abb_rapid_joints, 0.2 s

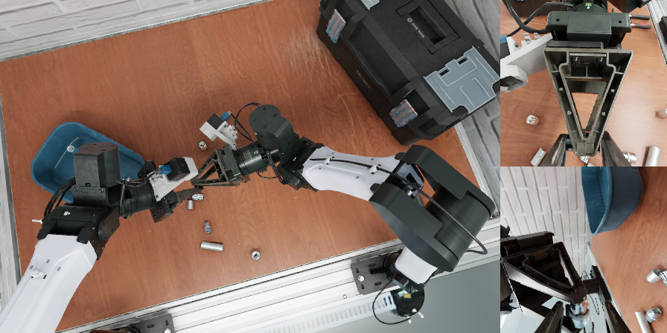R joints 34 113 53 36 -61 70, 280 66 130, -13 97 -19, 0 -19 -98, 39. L joints -19 86 50 -22 47 48, 281 80 136, 11 -81 -58, -99 -14 1, 28. Camera 153 -1 768, 20 -6 -98, -25 -97 0
T_ROB_R: MoveAbsJ [34.2,112.6,52.8,36.3,-60.9,69.5], vmax, fine, tool0;
T_ROB_R: g_MoveTo 39.5;
T_ROB_L: MoveAbsJ [-18.8,86.0,50.3,-22.4,46.7,47.5], vmax, fine, tool0;
T_ROB_L: g_MoveTo 27.8;

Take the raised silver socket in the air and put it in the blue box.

T_ROB_R: MoveAbsJ [30.3,106.4,55.0,8.2,-59.0,48.4], vmax, fine, tool0;
T_ROB_R: g_MoveTo 40.9;
T_ROB_L: MoveAbsJ [-12.6,85.5,55.2,-40.7,45.4,59.9], vmax, fine, tool0;
T_ROB_L: g_MoveTo 15.6;
